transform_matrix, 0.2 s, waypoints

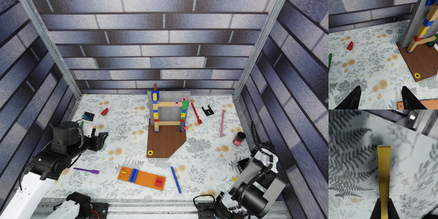R 149 -446 30, 0 1 -100, -95 -31 0, 11. L 258 226 262, 79 -25 -57, -30 -95 0, 60. Camera -122 -53 875, 64 0 -77, 0 -100 0
right matrix: 0.313 -0.950 -0.003 0.149 -0.950 -0.313 0.009 -0.446 -0.010 0.000 -1.000 0.030; gripper: 0.011
left matrix: 0.540 -0.302 0.785 0.258 -0.175 -0.953 -0.246 0.226 0.823 -0.004 -0.568 0.262; gripper: 0.060

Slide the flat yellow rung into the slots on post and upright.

right matrix: 0.393 -0.917 0.068 0.170 -0.915 -0.397 -0.076 -0.431 0.097 -0.033 -0.995 0.069; gripper: 0.000
left matrix: 0.539 -0.302 0.786 0.258 -0.176 -0.953 -0.246 0.226 0.824 -0.006 -0.567 0.262; gripper: 0.061
